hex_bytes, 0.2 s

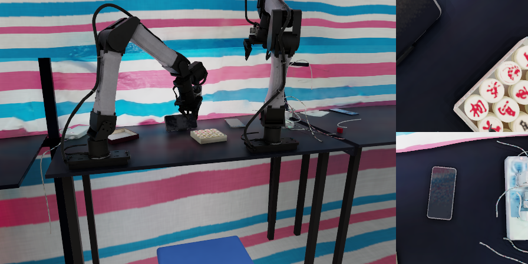R 259 53 1312, -11 87 48, 97 -1 23, 92. L -24 289 1175, 17 88 45, 92 1 -39, 31. Camera 377, 0 29 96, 100 0 0

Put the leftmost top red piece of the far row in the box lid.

8008008008008008000007EA81184D800800800AB3
